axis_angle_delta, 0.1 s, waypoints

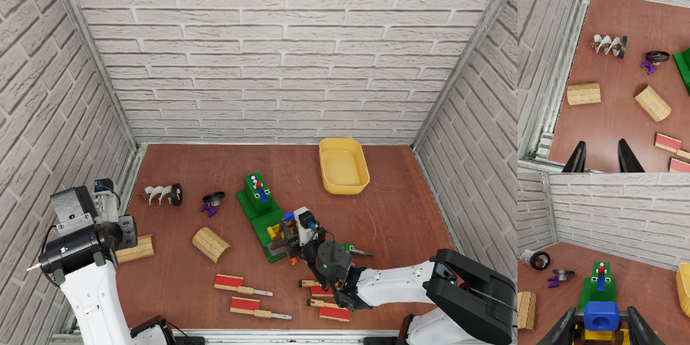R 288 -20 191, 90 43 -7, 43 -90 5, 50. L 208 380 283, 60 12 -79, 20 -98 0, 28. Camera -131 70 901, 63 0 -77, 0 -100 0

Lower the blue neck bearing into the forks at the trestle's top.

right position: 0.2 0.4 0.5; rotation: 0.92 -0.35 -0.15 3.5; gripper: 4.4
left position: 0.0 0.0 -0.1; rotation: 0.05 0.60 0.80 0.4; gripper: 2.8
